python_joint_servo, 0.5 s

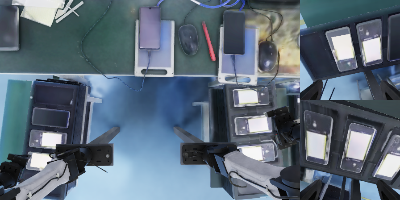R joints -70 96 48 -38 -3 2, 102 -476 -12, 7 -2 -100, -95 -31 -6, 92. L joints 105 94 43 -38 5 34, -52 462 -16, 8 2 -100, 94 -33 7, 92. Camera 177 1 705, 3 -2 -100, -1 -100 2
right.servo_j([-1.226, 1.684, 0.830, -0.662, -0.046, 0.032])
right.gripper.move(0.092)
left.servo_j([1.835, 1.637, 0.750, -0.671, 0.096, 0.592])
left.gripper.move(0.092)

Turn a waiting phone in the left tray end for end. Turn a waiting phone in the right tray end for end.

right.servo_j([-1.239, 1.856, 0.799, -0.497, 0.000, 0.189])
left.servo_j([1.854, 1.857, 0.692, -0.398, 0.041, 0.454])
